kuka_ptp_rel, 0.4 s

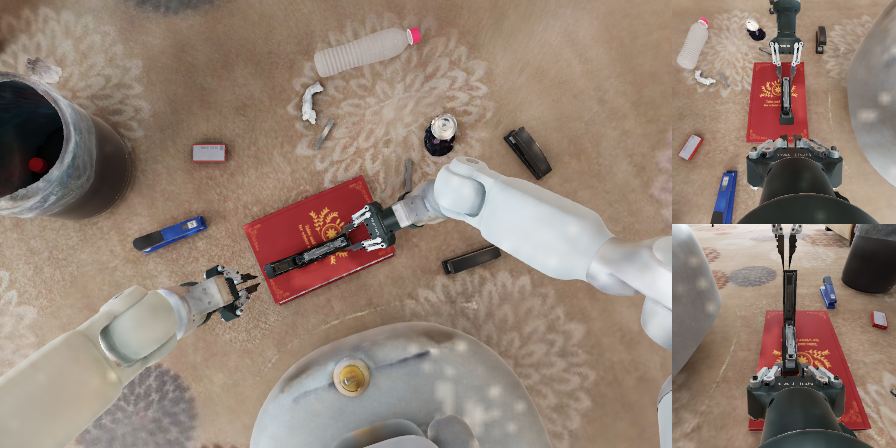R joints -27 56 -46 59 15 14 -43, 365 -58 68, -6 71 -70, 100 8 0, 30. L joints -12 -39 91 -100 -43 21 17, 342 123 172, 3 -41 -91, -100 -10 1, 11. Camera 333 -23 1120, 7 -3 -100, -31 -95 1

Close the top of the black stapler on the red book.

R: GRIP(0.0)
L: PTP_REL {A1 0.00, A2 -0.05, A3 0.07, A4 0.04, A5 -0.03, A6 -0.05, A7 -0.06}
L: GRIP(10.4)
